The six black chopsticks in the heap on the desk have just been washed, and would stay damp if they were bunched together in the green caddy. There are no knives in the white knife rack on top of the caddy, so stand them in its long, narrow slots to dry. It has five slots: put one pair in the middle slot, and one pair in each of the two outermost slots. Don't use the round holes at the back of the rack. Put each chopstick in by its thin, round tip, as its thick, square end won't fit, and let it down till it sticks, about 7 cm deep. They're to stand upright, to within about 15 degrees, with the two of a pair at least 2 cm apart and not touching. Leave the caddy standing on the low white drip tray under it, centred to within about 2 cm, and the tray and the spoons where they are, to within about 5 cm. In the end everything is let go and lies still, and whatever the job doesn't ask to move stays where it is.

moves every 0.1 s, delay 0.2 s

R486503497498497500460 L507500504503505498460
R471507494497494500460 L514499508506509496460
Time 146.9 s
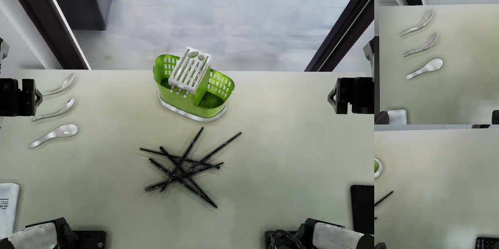C566 R589630327498589545600503499094 L414627328501587549600500498094

R462510491495493500460 L520498512508512495460
R460510488495494500466 L524493514511515494466
R462507486496496500476 L526490515514517494475
R464506484496497500492 L528488514515518494492
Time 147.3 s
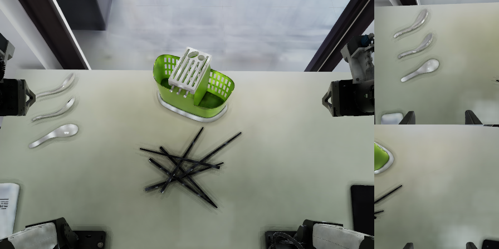C566 R578633327493591540599503510029 L417630331507586550600496493029

R465506483496497500500 L530488514515519493500
R465506482496497499500 L530487515516520493500
R466507482496497499500 L530487515516519493500
R466508482496497499500 L531487515516519493500
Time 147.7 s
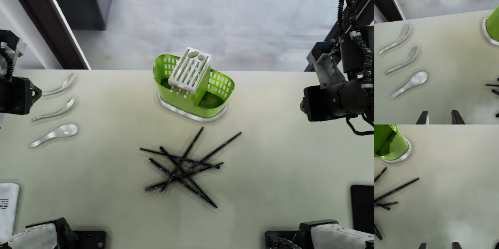C566 R564636324489593535598504520022 L423629334519581555597491479021

R467509483496498498500 L532485514516520493500
R467510485496498498500 L530485513516519493500
R466511487495498498500 L530485513516520493500
R466514489495498497500 L531485512517520493500
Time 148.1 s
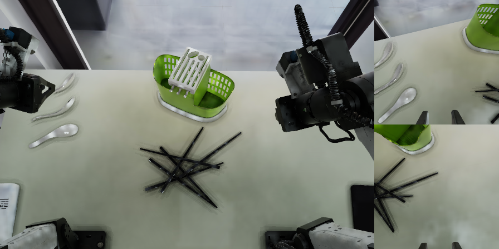C566 R550638319486594532595504529022 L430629338533574559593487464021

R466514490495498497500 L531484512517520493500
R465512490497497497500 L531484511517520493500
R464510491498497497500 L531483511517520493500
R464508492498497498500 L531485510516519493500
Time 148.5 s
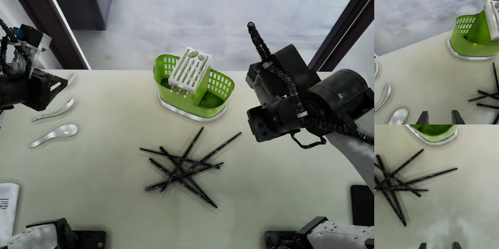C566 R538642315486596525593504537022 L437629341546566560586485450021

R463507492499498498500 L531486510516520492500
R462503493501498499500 L531487510516520492500
R462502493501498499500 L529488511515520492500
R462502493502497499500 L530489511515520492500
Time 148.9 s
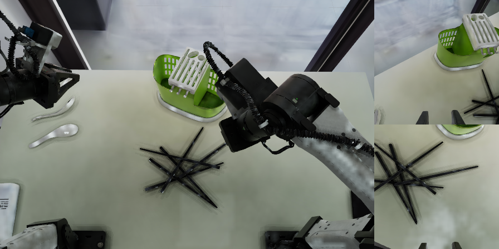C566 R525647311487597520590503544022 L444627343558556559577486437021

R463503493502497498500 L529490510514520492500
R466503493502498498500 L528490508514519493500
R475501496 L522490505512515494500
R487498500 L524490505513516494500
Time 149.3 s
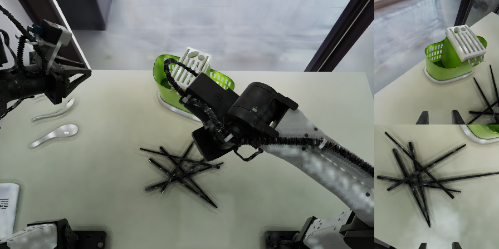C566 R512650307488598518586502551022 L450627346570547554566488426021

R497496503502503500500 L525491505513517493500
R500494504502502500500 L526492506513518493500
R500495503 L520493504510515494500
R500495503 L518492502510514495500
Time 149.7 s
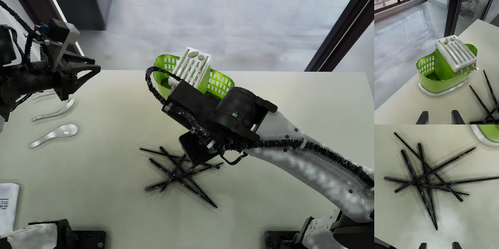C566 R509651307488598518586501551022 L456626348578539549557491418021

R500495503 L517491500510513495500
R500496503 L518493500509513495500
R501499501 L517494500509512495500
R502501500 L516495500508512495500
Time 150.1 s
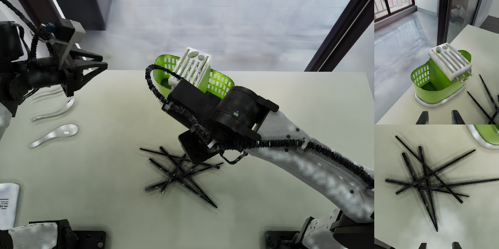C566 R509649308487597520586501551022 L459625350583533545549495413021

R503502498 L516495499508512495500
R503501498 L514495499507510496500
R502500498 L511496497506508497500
L508496497504507498500
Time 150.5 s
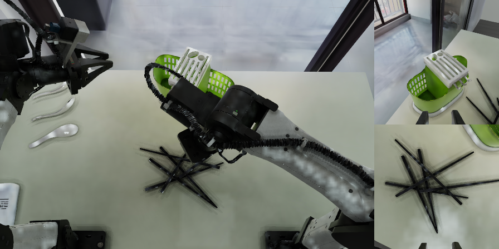C566 R508649308487597521587501550022 L462625351587529541544497410021

L507497496503506498500
L506497496503506498500
L506496496503505498500
L505497497502504499500
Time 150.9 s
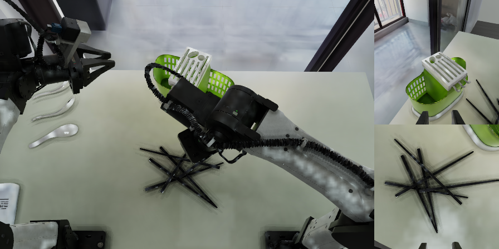C566 R509649308488597520587501550022 L462625350588527540542498409021

L504498498501503499500
L502500499
hold
hold
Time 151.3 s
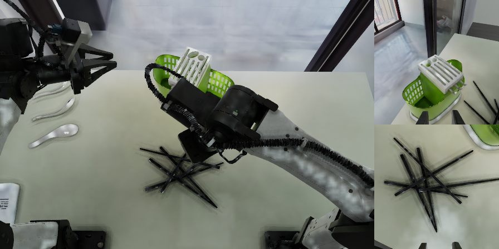C566 R509649308488597520587500550022 L464624350589525537538499408021

hold
hold
R505495507504499504500 L510509496500502505507
R511491515508497508500 L520519490500504510507
R516488519511495510500 L525527487499505514500
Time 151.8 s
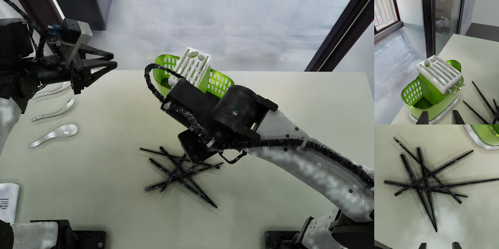C566 R509649308488597520587500550022 L464624349590525536537500407024

R519482524514494513500 L525535487498504517500
R515478527517493515500 L522540487497502519500
R511481526516492515500 L520541488496502519500
R509483526516491515500 L519544487495502519500
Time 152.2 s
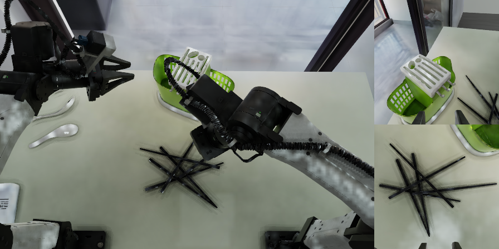C566 R516647312481594529586502552022 L476630344590534527526507404027

R508483526517490516500 L518547486495501520500
R507482524517490516500 L517546486495501520500
R506479523518489517500 L517545485496502521500
R505477524519489518500 L517545486496502521500
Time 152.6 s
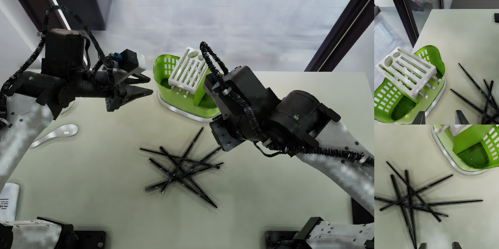C566 R522644319471587539583503555022 L485639338586547520517511402027

R505478523519489517500 L515544487496501521500
R505477522520489517500 L515543486497502521500
R504475521521488517500 L514543486498502521500
R504474520521488516500 L513540486498502521500
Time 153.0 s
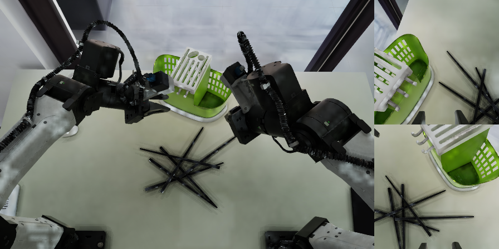C566 R527642325459578547580506559022 L494650333578561513508512401027

R504472519522488516500 L514539486498502521500
R504471518523488517500 L514538487499502521500
R505471516523488516500 L513533489500502520500
R506469514524488516500 L514530490502502520500
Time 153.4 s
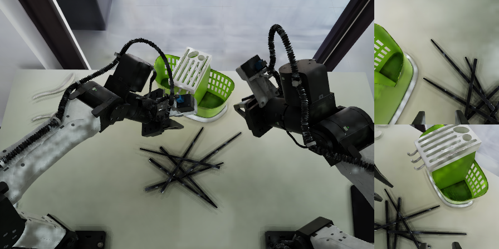C566 R532639330449567554577508563022 L503663325568573505497510401027

R506467513525487515500 L515528491503502520500
R506467511525488515500 L514527491503502519500
R506466509525487514500 L514529490502502520500
R507465507526487514500 L512529490502502520500
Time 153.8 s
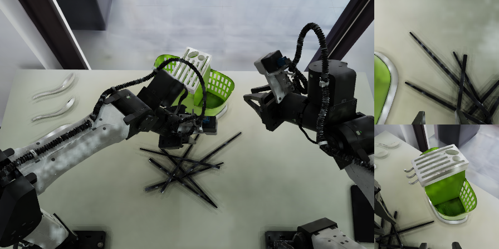C566 R537636335440552560574508567022 L511672319556583501487510401027

R507465505526488513500 L511527490502502519500
R503469501522489510500 L503520494502499516500
R498473497519490506500 L500516497502498514500
R496477496516492504500 L499513499502498513500
